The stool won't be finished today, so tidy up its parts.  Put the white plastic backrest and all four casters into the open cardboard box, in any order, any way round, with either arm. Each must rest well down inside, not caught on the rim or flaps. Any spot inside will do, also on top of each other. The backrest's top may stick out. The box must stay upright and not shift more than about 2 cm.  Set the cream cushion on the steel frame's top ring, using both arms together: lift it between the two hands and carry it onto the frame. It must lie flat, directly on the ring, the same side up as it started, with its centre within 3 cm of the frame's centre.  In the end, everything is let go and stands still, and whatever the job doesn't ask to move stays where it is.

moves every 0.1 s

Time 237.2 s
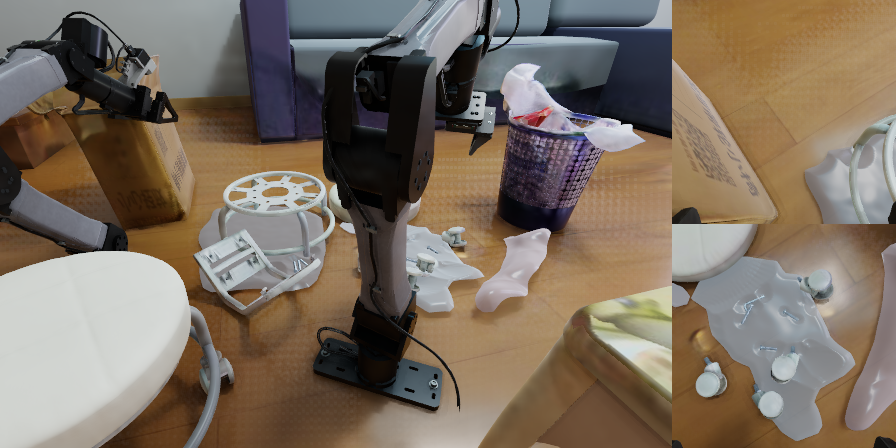C530 R549547395516588545594499467092 L396548455522555581596504472092

R501500501500499500500 L501499499500501499460
R502501502499498499500 L503499498500501499460
R506503507497494497500 L509495493499504496460
R510506512495490496500 L516492488498507493460
R515508519493485493500 L524485479496511488460
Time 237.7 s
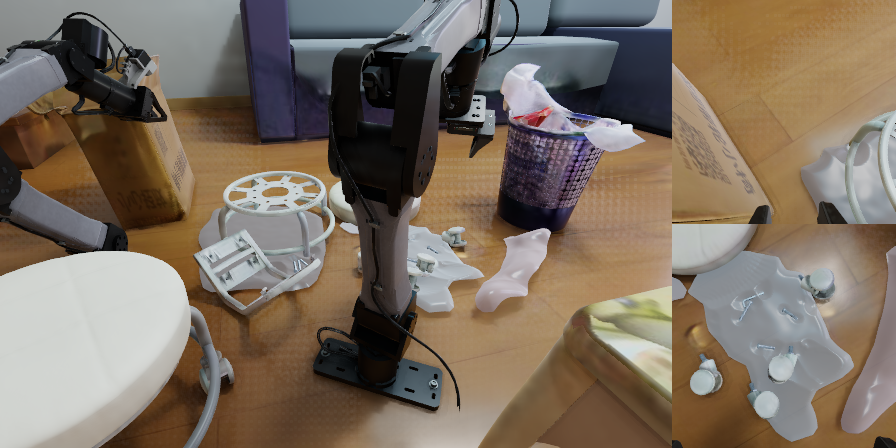C530 R551549398514590542596497473092 L397549454524556579595501470015

R519508522492481491500 L531476472496515484477
R520507522492479490500 L532464468497516481495
R520508522492478490500 L530458466496515481500
R516505516494482491500 L524465469496512484500
R515506514494482491500 L514463475497508486500
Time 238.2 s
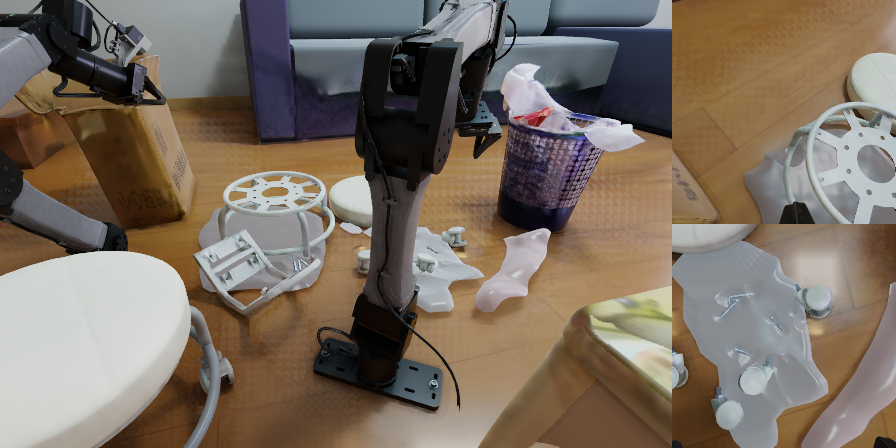C530 R557554406511593536599490495092 L405538446543552574589487457000

R515507515494481492500 L506462479496504487500
R515507514494483492500 L502463484497502489500
R515511515493483493484 L495464490499498492500
R515513514493482493484 L488468494499494495500
R515510514494483494491 L485470498499492497500
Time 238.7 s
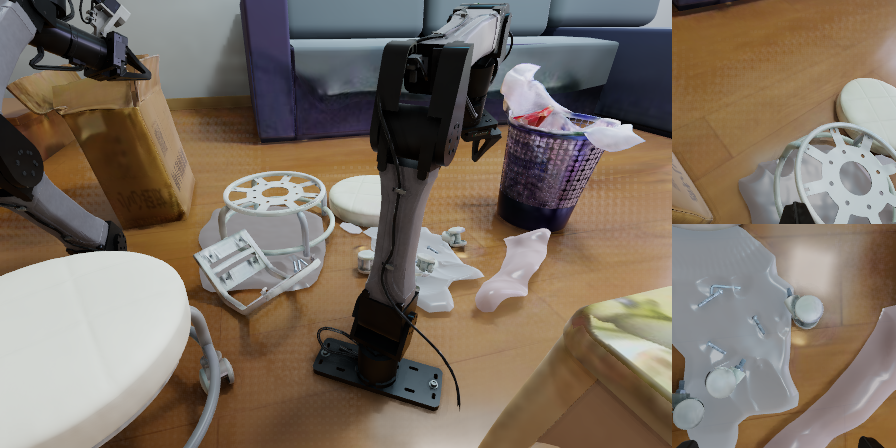C530 R562560413511595530597484518077 L400523444543548577590480462000

R515513515494482494500 L480472501500491500500
R515514516493481494500 L475476503500489502500
R514513513493483495500 L475481503500489502500
R515516514493482495500 L473483503501488505500
R514519513492480495500 L468483503501486507500
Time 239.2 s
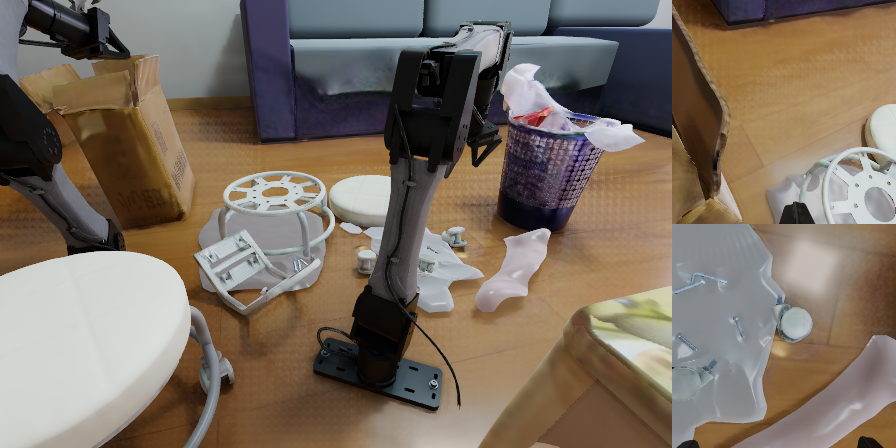C530 R567566420509597524590482539076 L390514447529548583596482478000

R512517510493482496500 L470484503501487507500
R513519511493481496500 L466484502501485508500
R513520512493480496500 L463486502500484509500
R513517511494483496500 L467487500500486509500
R513522511493482497500 L465486499500485509500
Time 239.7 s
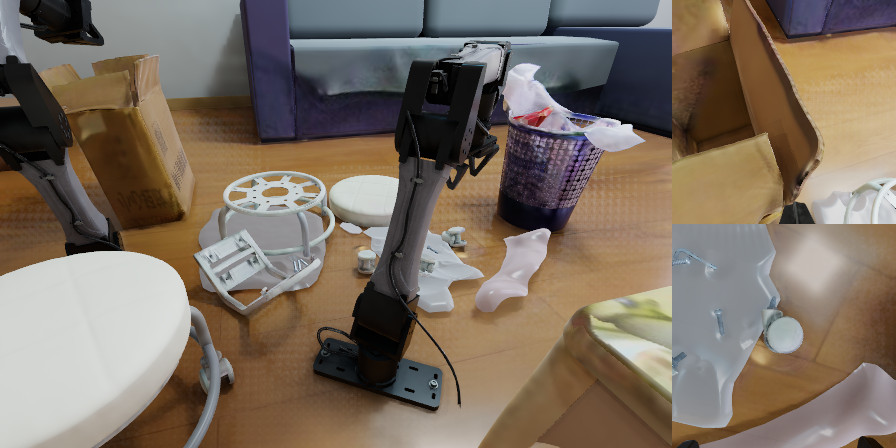C530 R571574425507598519579483559076 L376509451508548587599490497000

R513525511492480497500 L462487497500484510500
R512521509493482498500 L468487495500486509500
R511526508492482498500 L471489494500488508500
R511530507492482499500 L473490494499489507500
R509523505494486499500 L480493494499492506500
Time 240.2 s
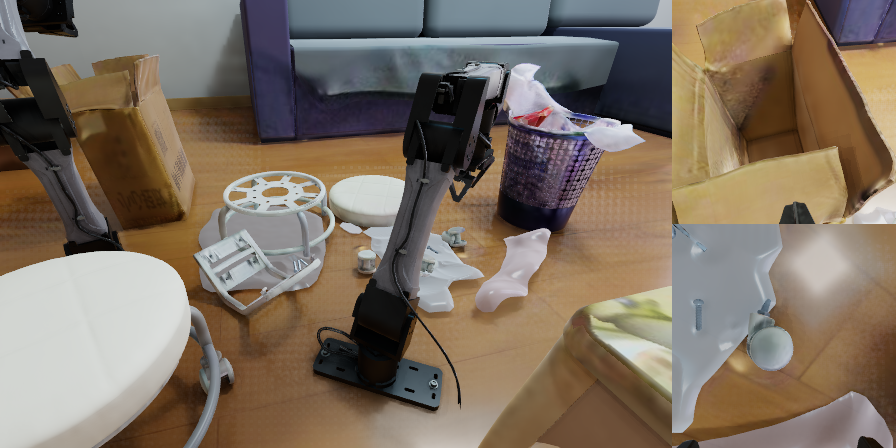C530 R575583429505599513565486574076 L365505451491548587599497512000

R506526503494490500500 L488495495499495505500
R505523500496493500500 L495497495499497503500
R503525499496495500500 L496496495500497503500
R502527496494496501500 L496496496500498503500
R501526495494497501500 L497496496
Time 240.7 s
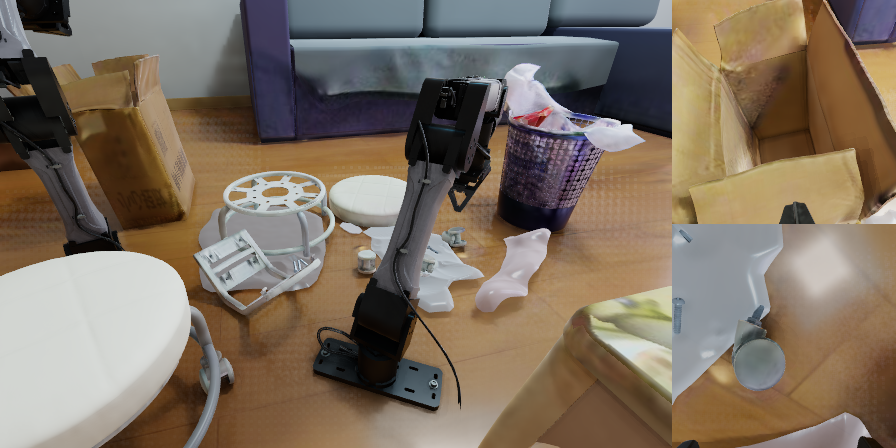C530 R576591431505599512558487580076 L362504451486548586599500516000

R501523495495498501500 L498496496
R500523494495499502500 L499496496
R499520494495499502500 L499496496
R500519494495499502500 L499496496
R499519493495499502500 L499496496
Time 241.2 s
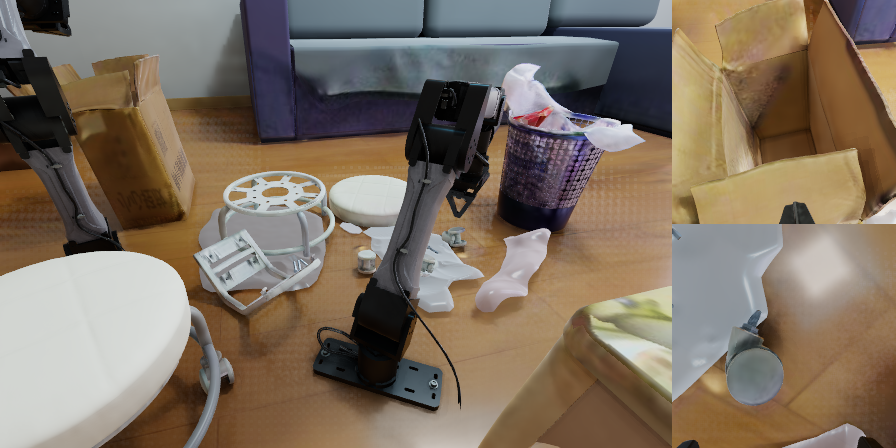C530 R577595432506599512557487581076 L361504451486548586599500516000

R498519493494500502500 L499496496
R498519492494500502500 L499496496
R499515493495500502500 L499496496
R498514492495500502500 L499497497
R498512492495500502500 L499498498
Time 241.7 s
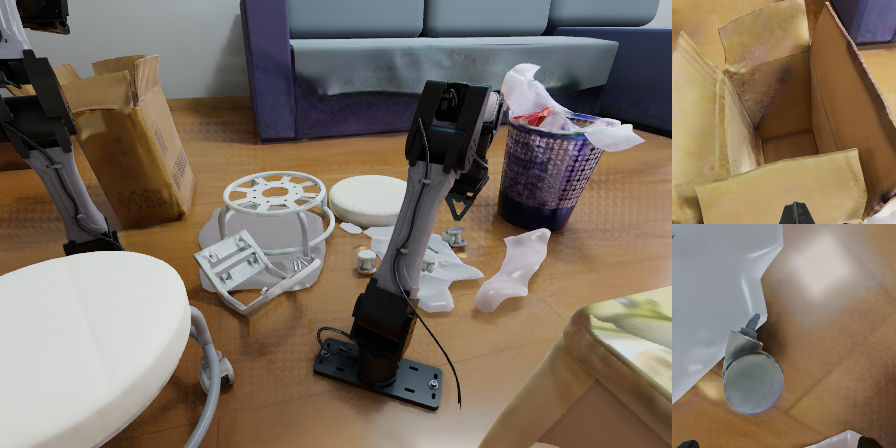C530 R577597432506599511557487581076 L361504450485548587599501517000

R498512492495500503500
R498511492495500503500
R498511492495500503500
R498511492495500503500
R498511492495500502500
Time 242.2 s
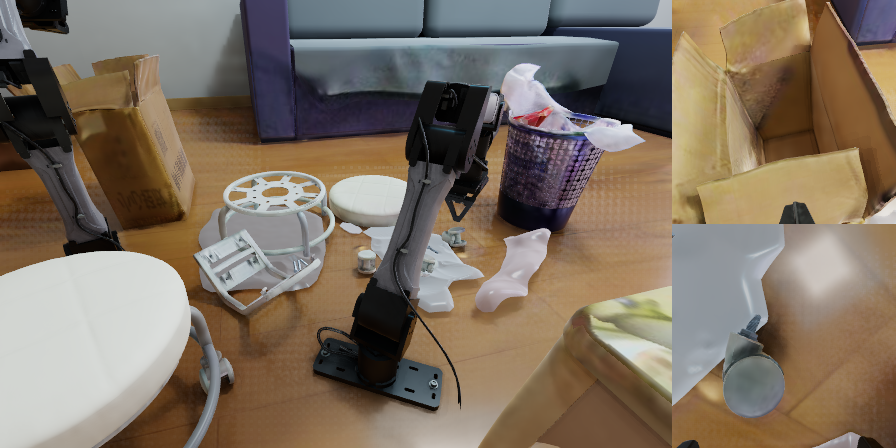C530 R577598432505599511557488581076 L361503450484548586599502517000

R498509492495500502500
R498506492496500502500
R498504493496500502500
R498504493496500501500
R498504493496500501500
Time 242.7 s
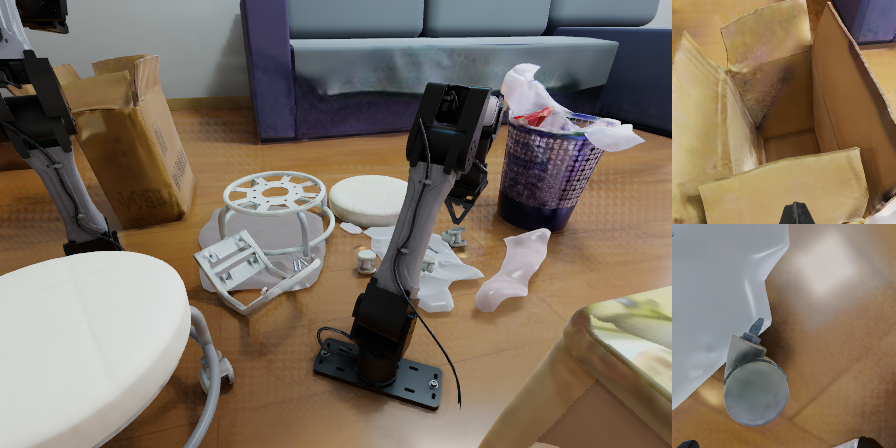C530 R577600432505599510557489582076 L361503450484548586599502517000

R498502493497500501500
R498502493497500501500
R498502493497500501500
R498502493497500501500
R498502493497500501500
R498502493497500501500
R498502494497500501500
R498501495
R499500496
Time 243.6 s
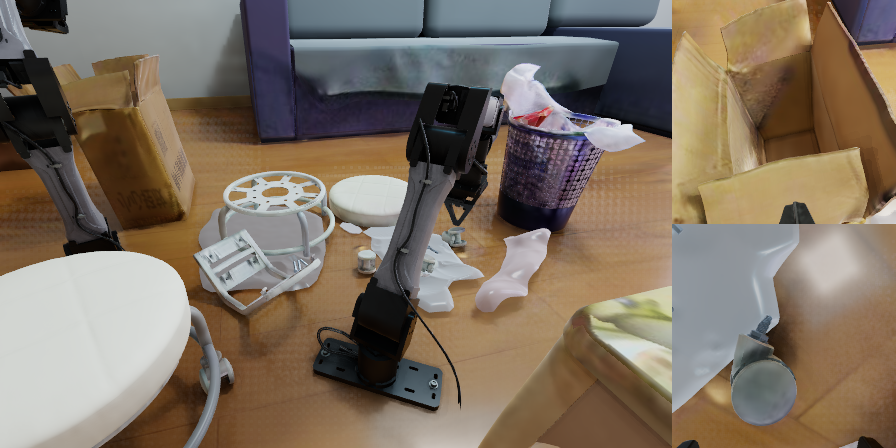C530 R577600431504600508557491582076 L361503450484548586599502517000

R499500498
R499500498
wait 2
R499503499 L499502505500499498500
R499505499 L498503509500497497500
R499512499 L497507523499494493500
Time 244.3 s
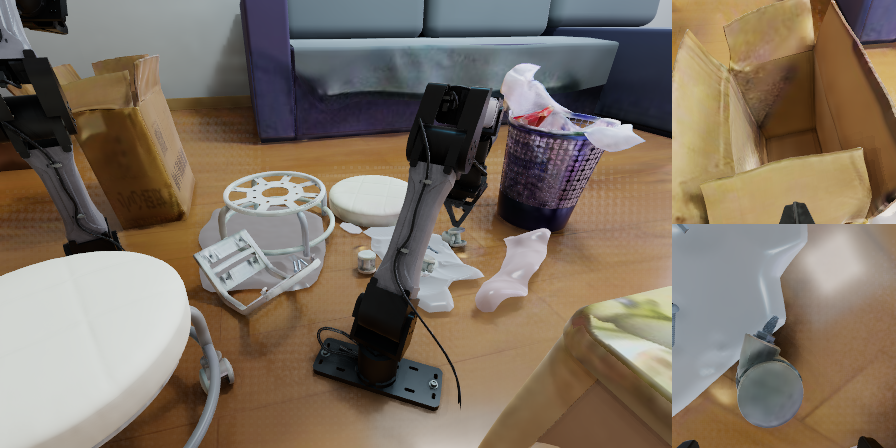C530 R576601430503600506557493582076 L361504450483549586598501519000

R499517501 L497510537499491490500
R501517503 L494510542500490489500
R503516507503500498500 L494510544501486489500
R504515510504500498500 L497508544503484489500
R505516510504500498500 L502507546504484489500
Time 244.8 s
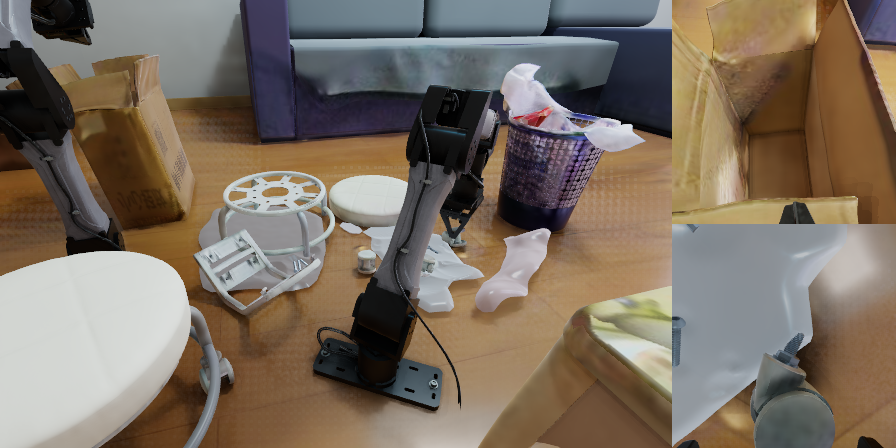C530 R575608428501600503557497582076 L363509463483555582596492526000

R505513510504500498500 L498504538504486491500
R504514510504500498500 L501506537505485491500
R504513509504500498500 L507505538506485491500
R504514509503500498500 L515505542507486490500
R504510509503500498500 L507504534506488492500
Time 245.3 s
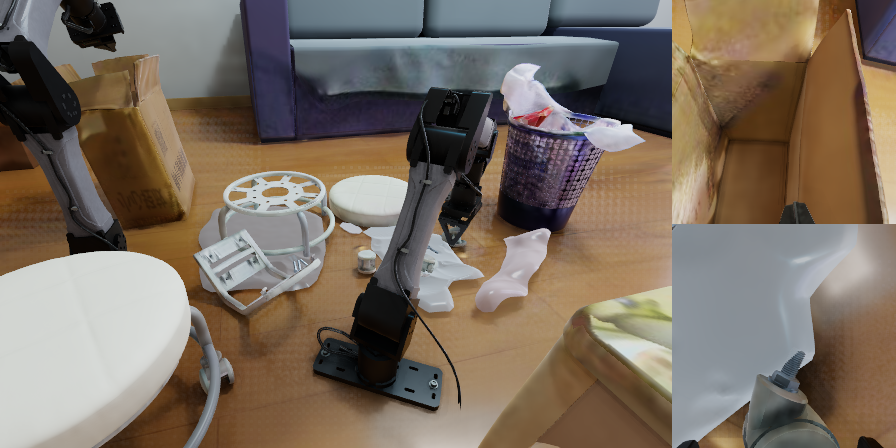C530 R575613428502600504557495582076 L368514478478557579591481538000

R504507509503500498500 L507512530501487492500
R504506508503500499500 L512516527499488492500
R503505508503500499500 L513511521500491494500
R503504507502500499460 L514515513495492494500
R502504506502500499460 L513516507492493494500
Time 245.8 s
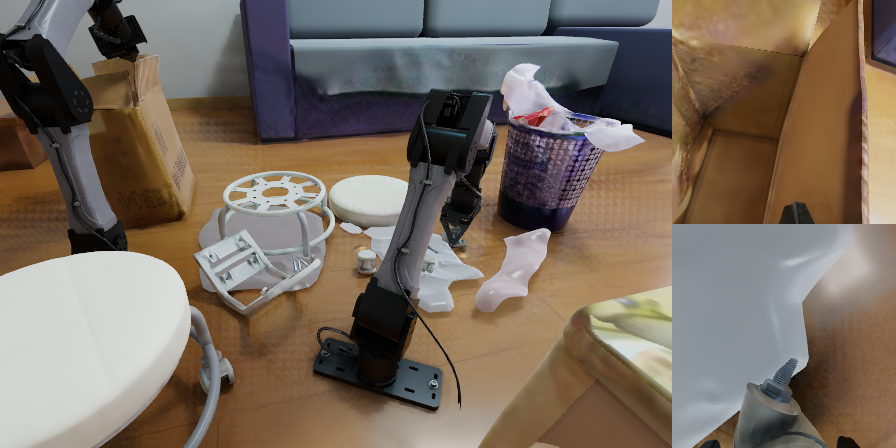C530 R575614429502600505557495582057 L373520486475562575585477547000

R502503506502500499469 L522517505491495496500
R502502506502500499483 L528523504489496498500
R502502506502500499484 L527525502488500504500
R502503506502500499484 L523523501488504509500
R503498507 L517524500488507514500
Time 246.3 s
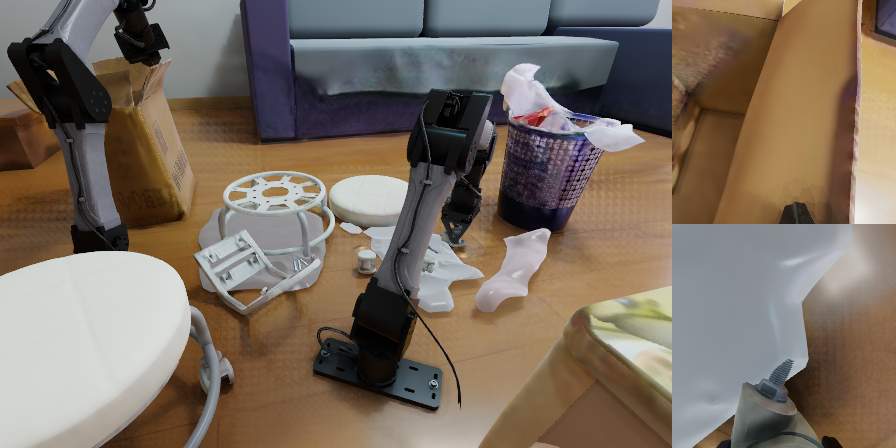C530 R575614429502600505557495582042 L384526490476569568587484547000

R503493507 L515522500489511517500
R503479508 L514526501489510515500
R503464508 L514532502489508512500
R503461508 L511525502492505509500
R497458506502503500490 L510526503495501505500
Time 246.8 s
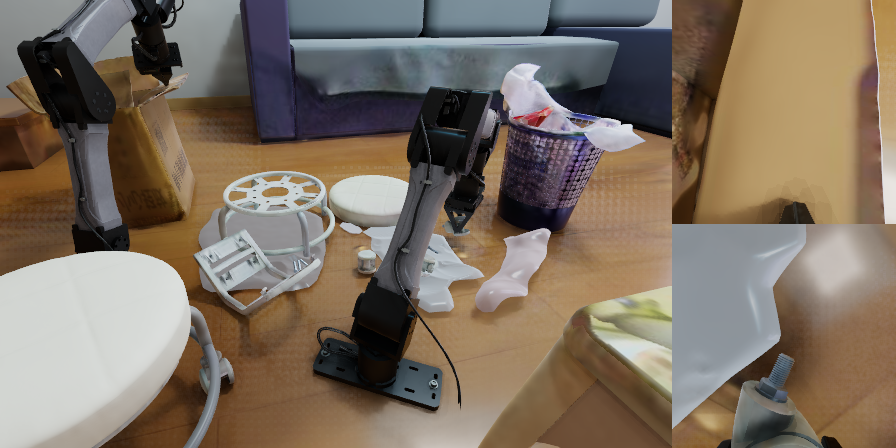C530 R577606431504600507557492582042 L389535490473574562592501539000

R491457502501505501490 L509528504498499503500
R490465501501505501490 L507523503
R485470506503512502490 L504518501502497501500
R478474509505518503490 L503512500505495499500
R471472516508523504490 L502508499505495499500
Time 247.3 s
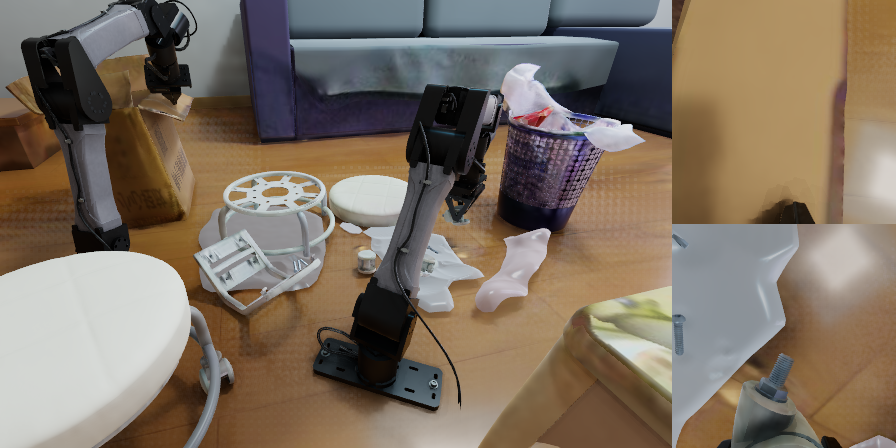C530 R575599431502600505566495575042 L391548491471577556592507538000

R468469521510526504490 L503501499505496499500
R467465522512528505490 L506485497506497500500
R467461522513530505490 L509474492506499500500
R467457522514531505490 L512461488507500503540
R467455521515531506490 L510455483507501506540
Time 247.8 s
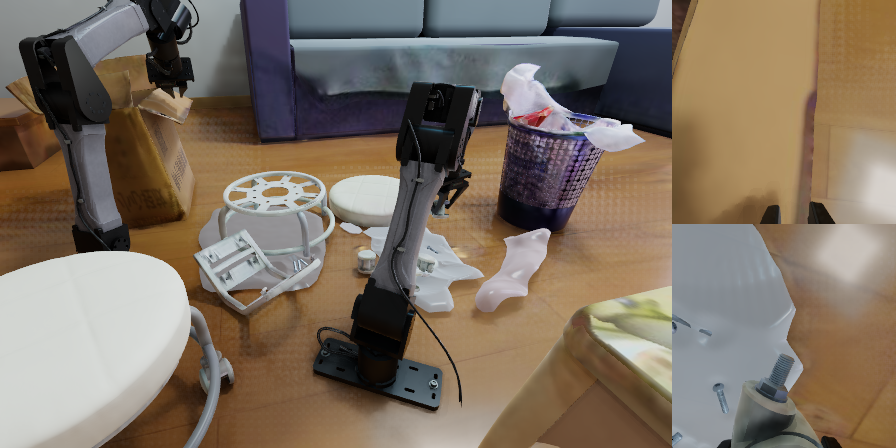C530 R565597436500600508586496552042 L394540490472573563592503538027

R465456521515531507490 L504465483506500513540
R465457520514531508490 L497478485505499519540
R464460518513531509490 L490483486505497525540
R464461517513530509490 L485478485508496527526
R464461516512530510490 L481471483512494528510
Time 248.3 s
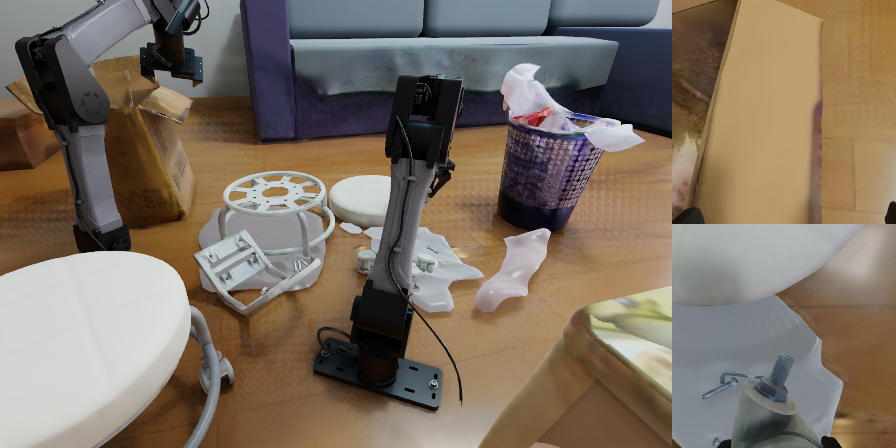C530 R554590440497599515598500520041 L395533486458561567590522537090

R463460515512530511490 L479467482514493528500
R463462514512530512490 L478468480514490527500
R462462513511530512490 L477472479513487527500
R462462512511530513490 L476479476512485526500
R462462512511529513490 L475484472510483526500
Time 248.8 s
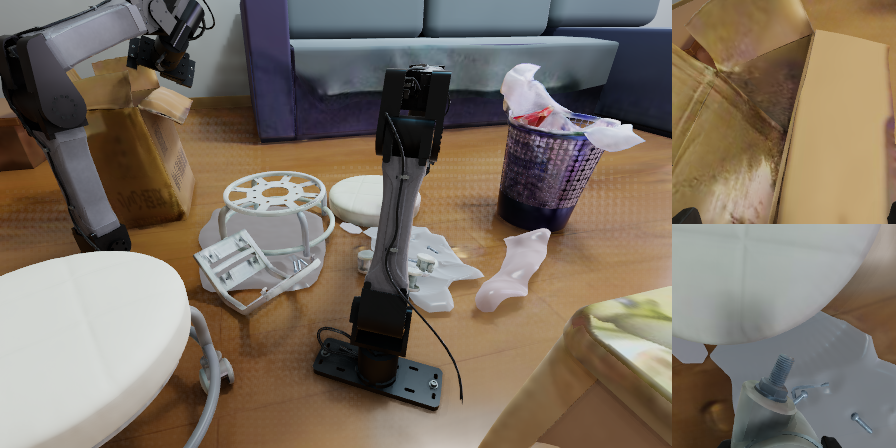C530 R544585442494598519599508490041 L389528479438539568578543547091

R462463511510529514490 L476487470510483524500
R462463510509529515490 L479487469510484522500
R462463510509529515490 L484488475509487517500
R462462509509528516490 L489487481508490512500
R462461507508528516490 L493488487507493507500
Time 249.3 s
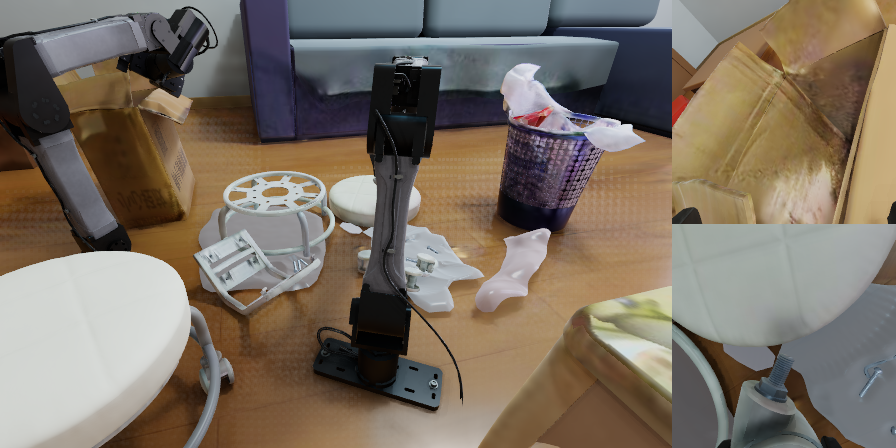C530 R533581443488597523589521459041 L383527472421519559558556559091

R462461507508528517490 L496491489505496505500
R462461506507527517490 L497494491504497503500
R462462505507527517490 L498495492504498502500
R461462504506527518490 L498495492503498502500
R462461503506527518490 L499496492503498502500
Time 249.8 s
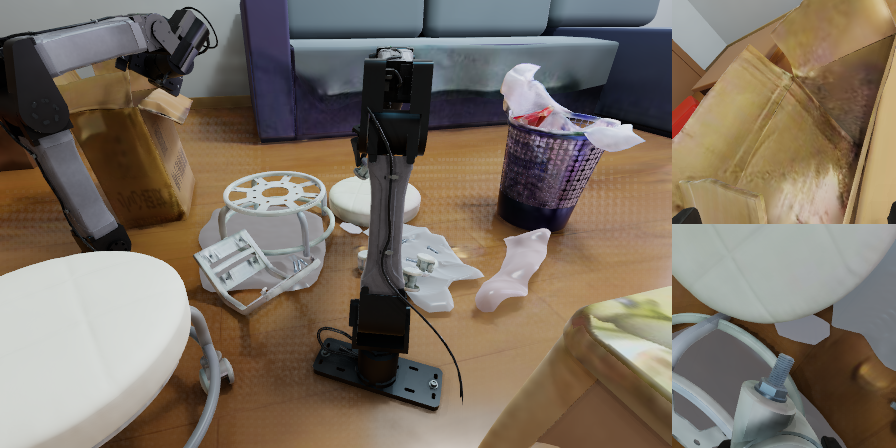C530 R520575442480595526565532431041 L382526471420516557555556562091

R462460503506526519490 L499496492503498502500
R462461502505526519490 L499496492503498502500
R462461502505525519490 L499496492503498502500
R462461501504525520490 L499496493503499502500
R461462500504522519490 L498497493
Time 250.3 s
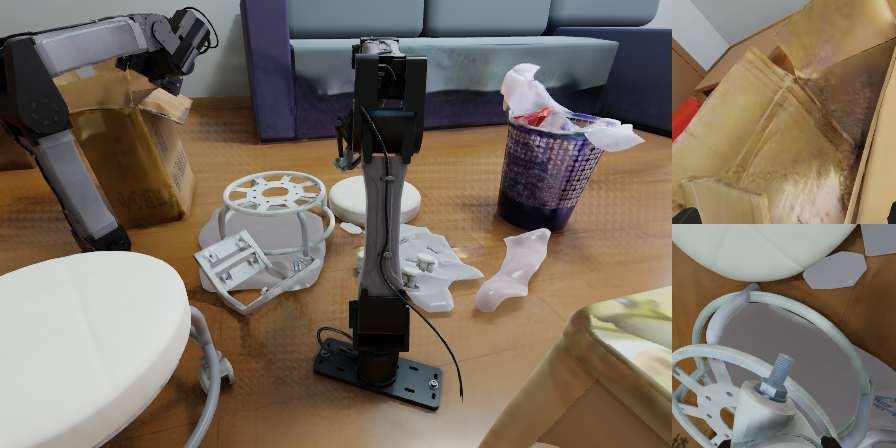C530 R508570440473592528535536414041 L382525471419515557555555563092

R462463499504519517490 L498498494
R468466500505514514490 L498497495
R471470501506508511490 L499497496
R475472502508504509490 L499498496
R476473502509501507490 L499498495
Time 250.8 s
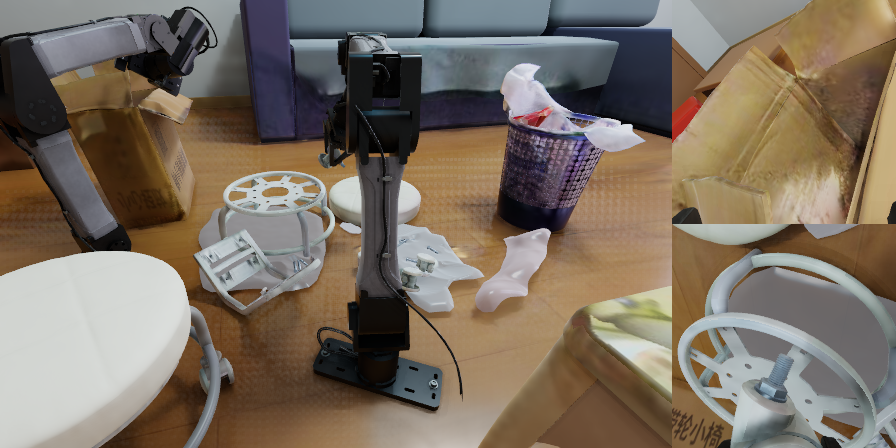C530 R499568438468591527520535408041 L382525470419514557555555563092

R477473502509500507490 L499498495
R479472502510500506490 L499498495
R481472502510499506490 L499498495
R483472502510499505490 L499498495
R483473502510499505490 L499498496
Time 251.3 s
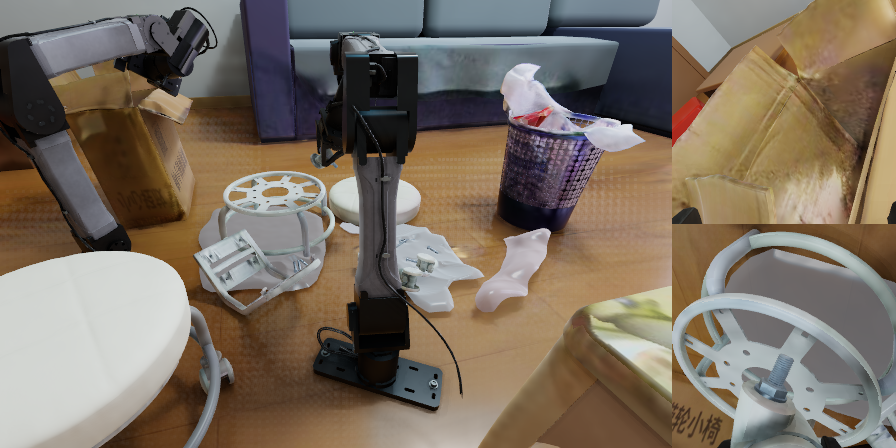C530 R495568437466591526521534408041 L382525470419514557554555563092

R483473502510499505490 L499498498
R484473502510499505490
R487473503510499505490
R489473503510500505490
R490473504510500505490
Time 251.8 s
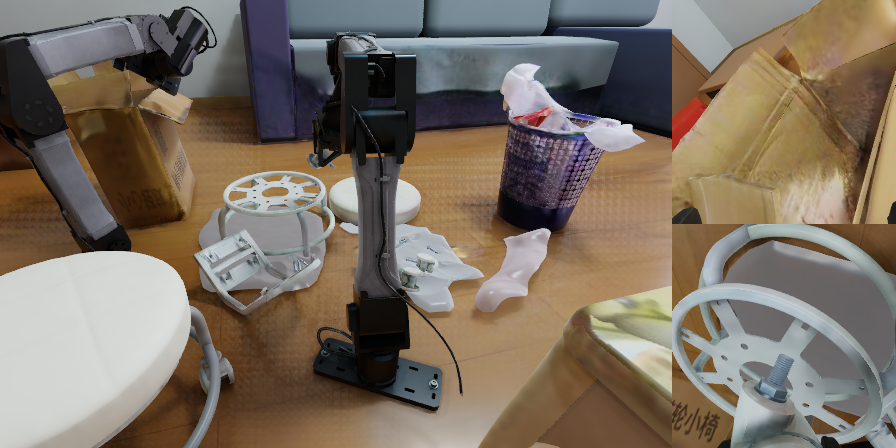C530 R493568437466591526522534408041 L382525469419513557554555564092

R490473504510500505490
R490473504510500505490
R490473503510500505490
R490473503510500505490
R491475503510499504490
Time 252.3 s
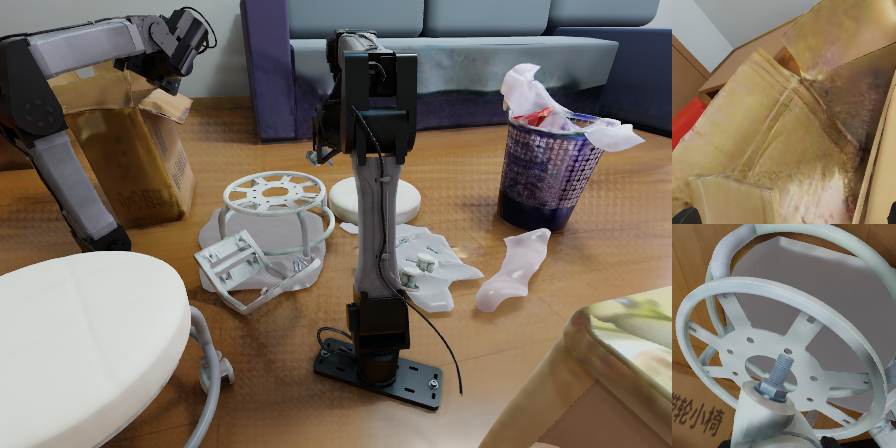C530 R493566437465590528521536409041 L382525469419513557554555564092

R492480504508500504490
R493483504507500504490
R493483504507500503490
R493484504507499503490
R493484503507499503490
R493484504507499503490
R493484503507499503490
R493484503507499503490
R493484503507499503490
R493484503507499503490
R493484503507499503490
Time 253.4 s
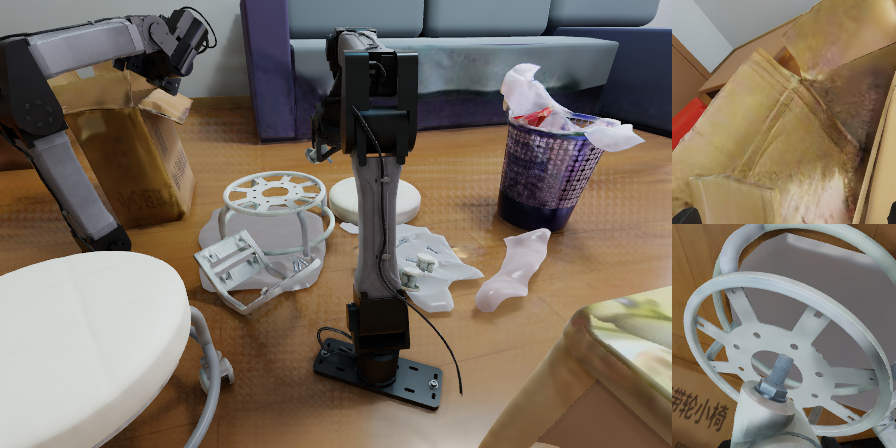C530 R492564437464588530521539410041 L382525469419513557554555564092

R494485503506500503490
R496490502504500502490
R498496502
R499500502
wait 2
L498500500500499500500
L495500499500498500500
L487500499499495500500
L479500498499492500500
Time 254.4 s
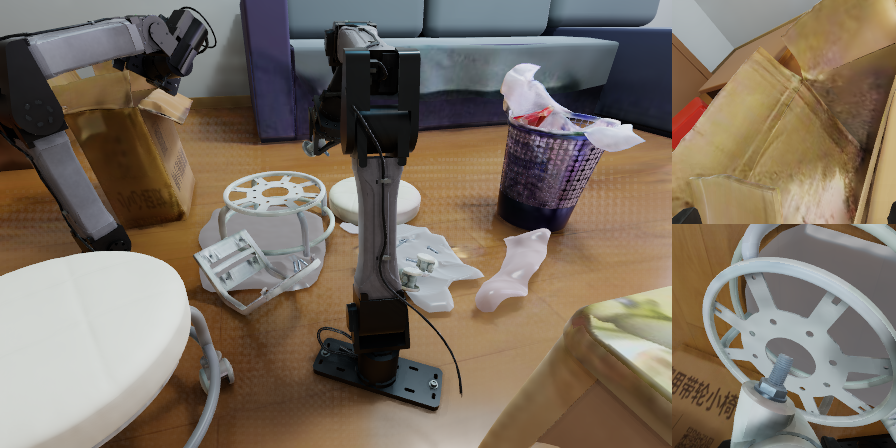C530 R491561438462586534520543412041 L380525469418513556553555565092

L470500496499490500500
L467499495500488500500
L469499494501489499500
L471498492502489498500
L479498488507491495500
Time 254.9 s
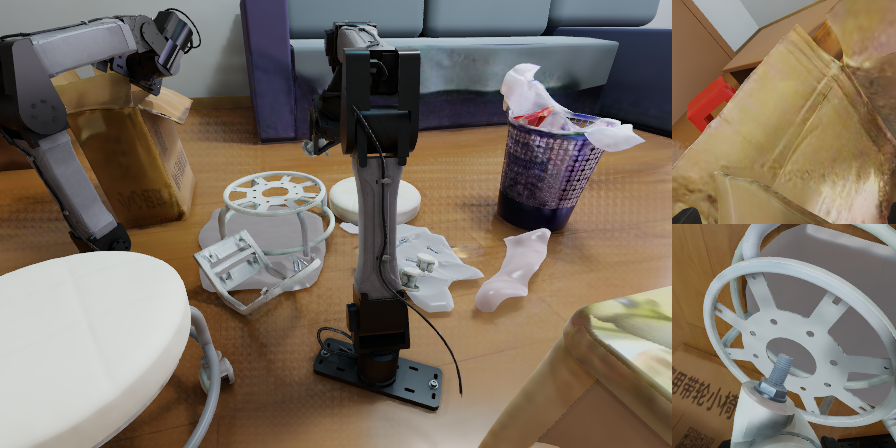C530 R491561438462586534520544412041 L369525467411513544544553572092

L486496485512493492500
L494494482517495488500
L497492478520496484500
L500493476520498481500
L502497475519500478500
